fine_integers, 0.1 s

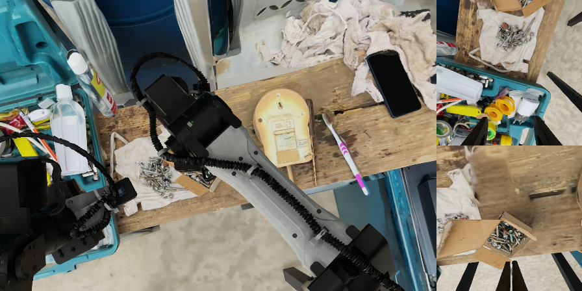R 364 -32 100, 1 0 -100, -15 -99 0, 3. L 310 172 175, 22 -16 -96, -95 -27 -17, 50. Camera 245 -28 818, 19 -4 -98, -22 -98 0
36434,-3182,9955,-31305,2291,-84,272,31024,17203,17540,-24567,19007,-4353,5026

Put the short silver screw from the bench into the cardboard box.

36366,-2467,7684,-31326,2473,223,0,31021,17204,17539,-24569,19009,-4335,5020
